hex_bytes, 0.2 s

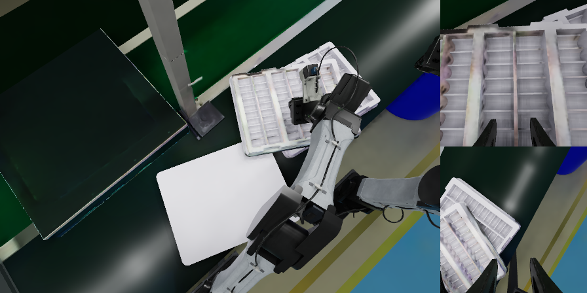R 487 486 328, 15 91 38, 93 0 -36, 38. L 227 638 305, -14 79 60, 98 3 18, 38. Camera 733, 0 96 26, 100 0 0

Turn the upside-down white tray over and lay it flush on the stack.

80080080080080080096C8E17F96C77FF800801972
